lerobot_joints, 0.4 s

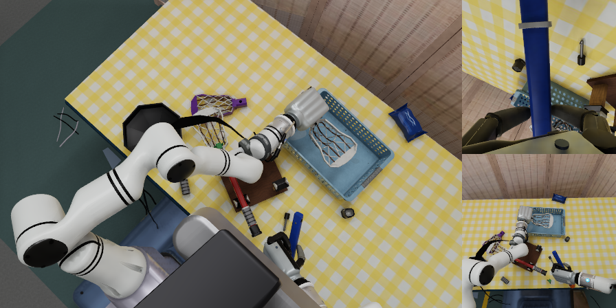R joints 88 -68 -52 -116 -89 77 -81, 308 -146 158, 71 -13 -69, -20 90 -38, 21, tips -10 79 127, -9 124 134, -15 89 80, -33 88 75, -52 93 72. L joints -103 -100 8 -52 158 -44 228, 609 41 141, 18 -6 -98, 97 -15 18, 24, tips -7 77 128, -5 125 136, 5 90 80, 22 91 75, 41 97 72. Camera 210 -18 1110, 17 16 -97, 67 -74 0
{"right_j1.pos": 87.7, "right_j2.pos": -67.9, "right_j3.pos": -52.5, "right_j4.pos": -116.4, "right_j5.pos": -89.5, "right_j6.pos": 77.4, "right_j7.pos": -81.0, "right_grip.pos": 22, "right_thumb_x.pos": -10.3, "right_thumb_y.pos": 78.9, "right_thumb_z.pos": 127.0, "right_index_x.pos": -8.7, "right_index_y.pos": 124.4, "right_index_z.pos": 134.4, "right_middle_x.pos": -15.5, "right_middle_y.pos": 88.7, "right_middle_z.pos": 80.4, "right_ring_x.pos": -33.3, "right_ring_y.pos": 87.9, "right_ring_z.pos": 75.4, "right_little_x.pos": -52.4, "right_little_y.pos": 93.3, "right_little_z.pos": 72.2, "left_j1.pos": -102.6, "left_j2.pos": -100.1, "left_j3.pos": 8.4, "left_j4.pos": -51.9, "left_j5.pos": 157.9, "left_j6.pos": -43.9, "left_j7.pos": 228.1, "left_grip.pos": 24, "left_thumb_x.pos": -6.8, "left_thumb_y.pos": 77.4, "left_thumb_z.pos": 128.3, "left_index_x.pos": -4.8, "left_index_y.pos": 125.5, "left_index_z.pos": 136.0, "left_middle_x.pos": 4.6, "left_middle_y.pos": 90.3, "left_middle_z.pos": 80.0, "left_ring_x.pos": 22.4, "left_ring_y.pos": 91.2, "left_ring_z.pos": 75.2, "left_little_x.pos": 41.0, "left_little_y.pos": 97.3, "left_little_z.pos": 72.3}

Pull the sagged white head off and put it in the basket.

{"right_j1.pos": 87.7, "right_j2.pos": -67.9, "right_j3.pos": -52.5, "right_j4.pos": -116.4, "right_j5.pos": -89.5, "right_j6.pos": 77.4, "right_j7.pos": -81.0, "right_grip.pos": 0, "right_thumb_x.pos": -10.3, "right_thumb_y.pos": 78.7, "right_thumb_z.pos": 127.0, "right_index_x.pos": -8.7, "right_index_y.pos": 123.6, "right_index_z.pos": 134.1, "right_middle_x.pos": -15.5, "right_middle_y.pos": 88.7, "right_middle_z.pos": 80.4, "right_ring_x.pos": -33.3, "right_ring_y.pos": 87.9, "right_ring_z.pos": 75.3, "right_little_x.pos": -52.4, "right_little_y.pos": 93.3, "right_little_z.pos": 72.2, "left_j1.pos": -99.9, "left_j2.pos": -107.4, "left_j3.pos": 9.3, "left_j4.pos": -42.6, "left_j5.pos": 159.3, "left_j6.pos": -41.7, "left_j7.pos": 227.4, "left_grip.pos": 0, "left_thumb_x.pos": -6.8, "left_thumb_y.pos": 77.0, "left_thumb_z.pos": 128.4, "left_index_x.pos": -4.8, "left_index_y.pos": 125.4, "left_index_z.pos": 136.0, "left_middle_x.pos": 4.6, "left_middle_y.pos": 90.3, "left_middle_z.pos": 80.0, "left_ring_x.pos": 22.4, "left_ring_y.pos": 91.2, "left_ring_z.pos": 75.2, "left_little_x.pos": 41.0, "left_little_y.pos": 97.3, "left_little_z.pos": 72.3}
